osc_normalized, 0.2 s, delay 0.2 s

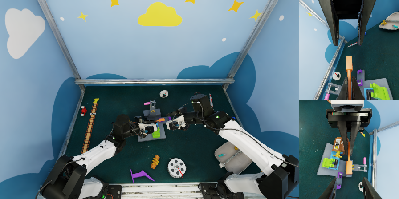R 280 -38 260, 29 77 -57, 71 22 67, 44. L 288 35 226, 43 -89 -15, -70 -22 -67, 5. Camera -112 78 906, 63 -3 -78, -2 -100 2

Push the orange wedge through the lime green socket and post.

[0.013, 0.042, -0.033, 0.000, 0.000, 0.000, 0.03, -0.009, -0.005, 0.002, -0.002, 0.005, -0.003, 1.00]
